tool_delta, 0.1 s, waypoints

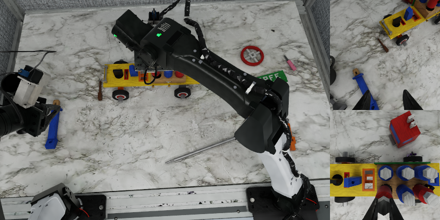R -36 616 408, -3 87 49, 100 2 2, 16. L -298 579 250, 31 75 58, 88 0 -47, 43. Camera 790, -1 93 38, 100 1 0

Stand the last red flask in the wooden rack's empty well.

R495503506498501499484 L500500500501500500501
